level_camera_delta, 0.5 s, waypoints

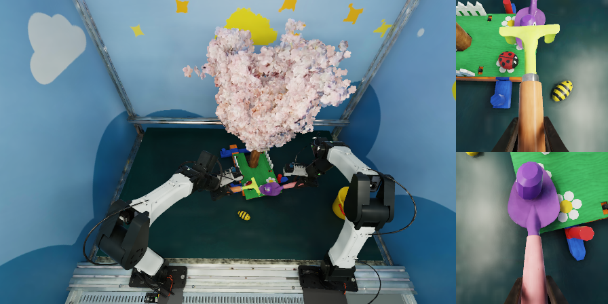R 305 778 466, -43 90 -3, 3 4 100, 22. L 15 737 412, 65 74 17, 26 -1 -97, 22. Camera 870, 1 77 64, 100 -1 0

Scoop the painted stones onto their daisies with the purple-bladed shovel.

R497498501501500502478 L500500500500500500478
